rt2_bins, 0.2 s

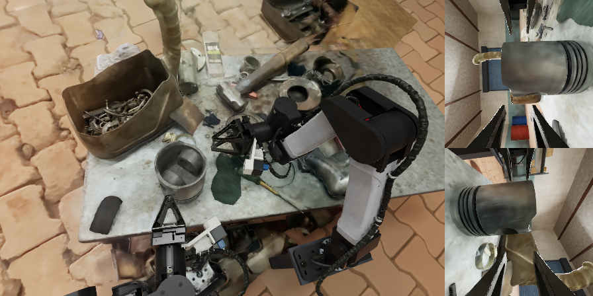R 326 -83 110, -5 100 -1, 8 2 100, 42. L 195 58 119, 99 -14 -3, -3 3 -100, 41. Camera 53 46 623, 43 -24 -87, -27 -96 13

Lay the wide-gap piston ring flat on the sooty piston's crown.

0 128 123 129 123 154 116 142 115 131 129 125 142 128 137
